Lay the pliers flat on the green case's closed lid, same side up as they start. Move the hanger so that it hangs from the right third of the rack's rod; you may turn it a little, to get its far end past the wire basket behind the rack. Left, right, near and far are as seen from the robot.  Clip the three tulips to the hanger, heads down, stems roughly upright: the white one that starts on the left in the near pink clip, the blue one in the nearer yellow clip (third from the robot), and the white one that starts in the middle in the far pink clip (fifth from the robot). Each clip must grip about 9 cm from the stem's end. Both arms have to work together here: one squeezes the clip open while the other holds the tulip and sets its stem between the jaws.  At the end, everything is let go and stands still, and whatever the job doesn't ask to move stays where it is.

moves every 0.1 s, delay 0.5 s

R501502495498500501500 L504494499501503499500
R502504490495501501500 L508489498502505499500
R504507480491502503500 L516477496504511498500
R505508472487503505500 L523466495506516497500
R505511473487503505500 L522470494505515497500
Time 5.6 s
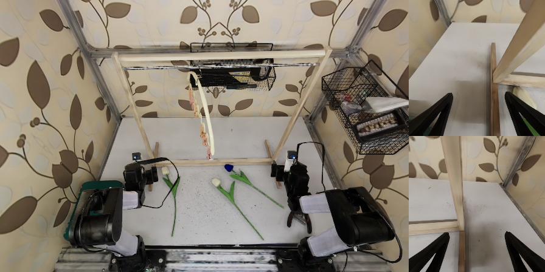C551 R592700378515537592599490488094 L427712376487556582599501515093

R506518470484503505500 L525473493504517496500
R507525467481503505500 L528475493503518496500
R507524466481503505500 L528472494503518496500
R506521466481503505485 L530464497505519496460
R506521466480503505485 L531459499506520496460
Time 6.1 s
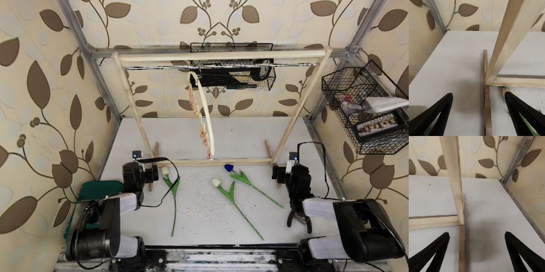C551 R593699373515542589599491487094 L431703376495550586600498506093

R506519467481503505492 L532459499506520496463
R505514470482503506500 L533459499506520496483
R504510472483503506500 L533459499506520496491
R503509473483503506500 L534458498506520496500
R502508473483503506500 L535456498507521496500
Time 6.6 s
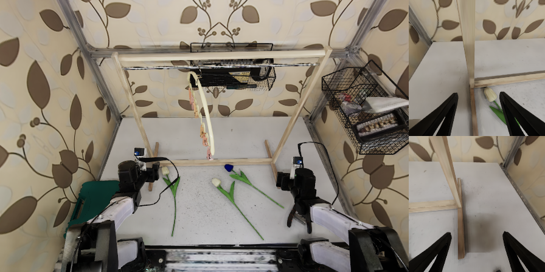C551 R595703363515558580599494486083 L440693374515545588599493487064

R502508472483503505500 L535454498507521496500
R503507472483503505500 L535453498508521496500
R503506473484503505500 L535453498508521496500
R503506473484503506500 L535455497507521496500
R502505474484503506500 L534457498506521497500
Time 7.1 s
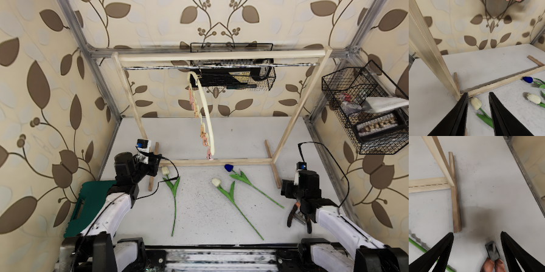C551 R597708353514574566599497483079 L450679376535537586593490466037

R501504474484503506500 L533459498506521497500
R501504474483503506500 L533459497506521496500
R501505474483502506500 L531461496506520496500
R502506473482502506500 L532460496506521496500
R501506472482502506500 L532458496506522496500
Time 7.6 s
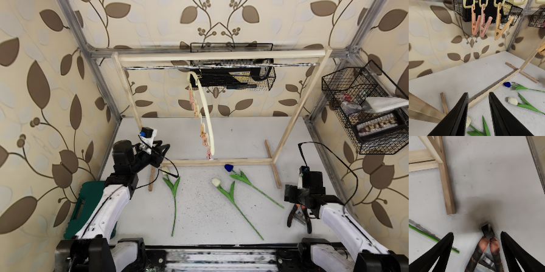C551 R599710344512586549598498480079 L461662377556527579583490445037

R501505475483501505500 L528463496506520496500
R500503478485500504500 L527466495506520496500
R500502482488500504500 L525470494506520496500
R500501485490500503500 L523470495506519496500
R500500488493500502500 L517475494506515497500
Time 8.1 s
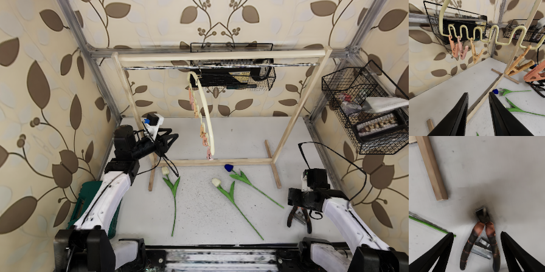C551 R600712336508594532597501475079 L472647378573518566567492427037

R499499491495499502500 L515477493506514497500
R499498493496499501500 L514479493506514497500
R499498495497499501500 L514480495506514497500
R499498496 L513482495505513497500
R499498496 L512483494505511497500
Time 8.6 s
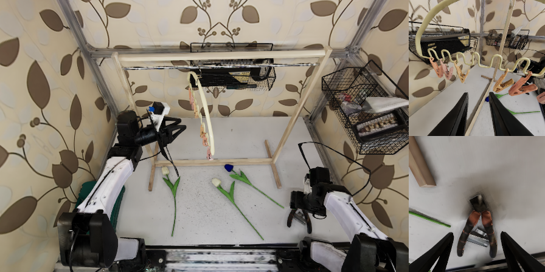C551 R601714331504598518596501473079 L481637379586511549550494414037

R499498497 L509485494504509498500
R500499497 L509485494504509498500
L509485495505510498500
L509487496504510498500
L508490496503508498500
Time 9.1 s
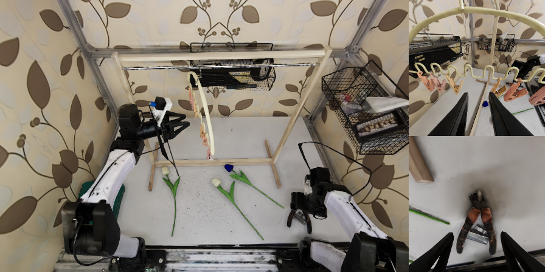C551 R601714329503599515596501473079 L484632379592506538538497407037

L506491496502506498500
L505491495502505499500
L504492496502504499500
L503493497501503499500
L503494498
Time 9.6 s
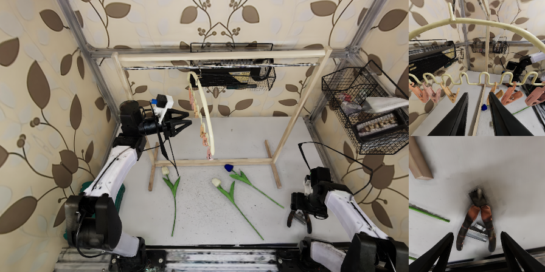C551 R601713329503599514596501474079 L487630379596503529529500404037

L502495498
L501496499
hold
hold
hold
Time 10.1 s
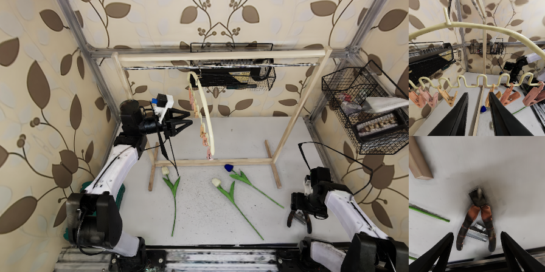C551 R601713329503599514596501474079 L488628378597501526526501403037

hold
R501503503498501501500 L503501500
R502506505496502501500 L507501500499500500500
R504512510491503503500 L513500500497501500500
R506516514489504504500 L517500501496501500500
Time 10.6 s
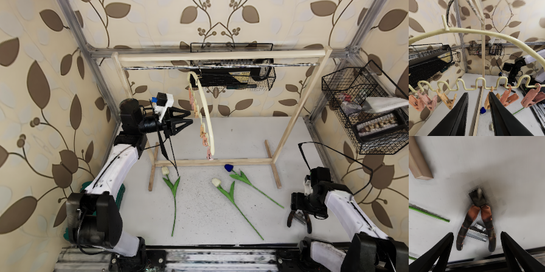C551 R601713329503599514596501474079 L488627377597500524524502403037

R506518514490504503500 L518501504496500500500
R504519511493504503500 L517503506496498500500
R502514506497503501500 L514504508496497500500
R501511503 L512503509496496500500
R500506502 L509502508497496500500
R500505500 L506502507498496500500
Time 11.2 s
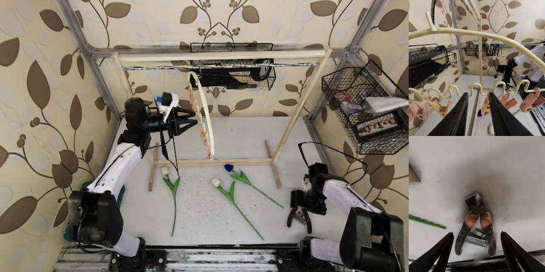C551 R602718331500600502596501471079 L493626376598500520520501402037

R499504498 L502502506498496500500
R499504496 L500502506498497500500
R498504495497501501460 L499502505498497500500
R498504495498501501460 L499502505
R499503495498501501471 L499501504
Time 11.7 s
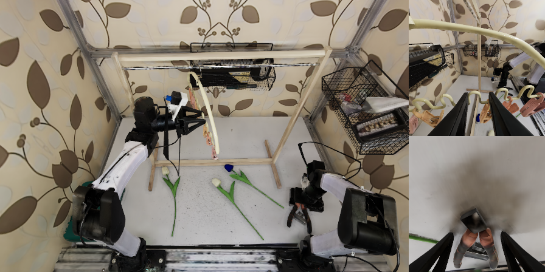C551 R603722334499600499595501470079 L499627377598500519519499402037

R499503496498501500478 L499501504
R499503496498501500478 L499501503
R499503496498501500478 L499501502
R499503496 L499501501500499501480
R499502496 L499501500500500501480
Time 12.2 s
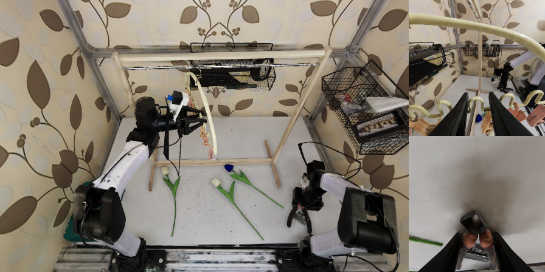C551 R603722335499600499595501469054 L500627377598501520520498402037

R498498495 L500498500500500500489
R498494495 L500496499500500500494
R494488493498502501490 L500492500500500500494
R490482491499503501490 L501488500501499500494
R483479488499504501490 L506488500501494500504
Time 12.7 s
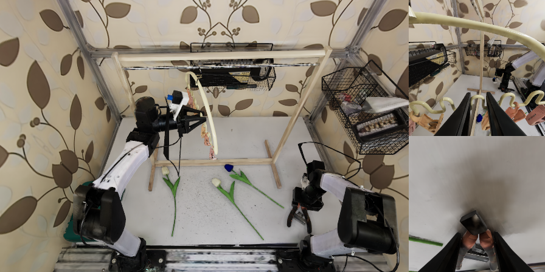C551 R603722335499600499595501469054 L500627378597501522522497403025

R477477489501504500490 L511489500502490500500
R473480488501504501490 L517490501503485500500
R472484486500505501490 L518490502503479500500
R472488483499505501490 L517491504503476500500
R472490482498505501490 L515491505504474500500
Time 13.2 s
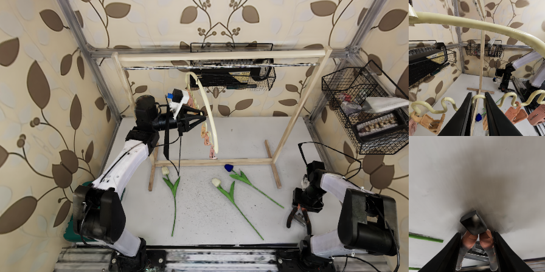C551 R602721333498600497594501465054 L500626379597502523523496403023

R472491482498506500490 L516490508505474499500
R472491484499506500490 L517490509505475499500
R474492485499506500490 L523489508505480499500
R476493487499507500490 L528489508505485499500
R483494489499506500490 L524488509505489499500
